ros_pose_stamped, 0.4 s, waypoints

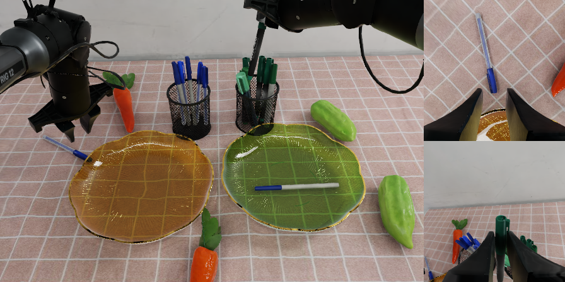R 560 -64 257, 81 35 -47, 22 -92 -32, 14. L 489 282 77, 17 22 -96, 71 -70 -3, 26. Camera 6 26 517, 71 1 -70, -1 -100 -3
right_pose: {position: {x: 0.5595, y: -0.0639, z: 0.2568}, orientation: {x: -0.858, y: -0.018, z: -0.475, w: 0.195}}
right_gripper: {position: 0.0136}
left_pose: {position: {x: 0.4888, y: 0.2815, z: 0.0767}, orientation: {x: -0.915, y: -0.379, z: -0.120, w: 0.068}}
left_gripper: {position: 0.0264}

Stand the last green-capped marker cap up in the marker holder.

right_pose: {position: {x: 0.5719, y: -0.0555, z: 0.2685}, orientation: {x: -0.804, y: -0.165, z: -0.561, w: 0.109}}
right_gripper: {position: 0.0000}
left_pose: {position: {x: 0.4912, y: 0.2987, z: 0.0675}, orientation: {x: -0.882, y: -0.459, z: -0.101, w: 0.036}}
left_gripper: {position: 0.0262}
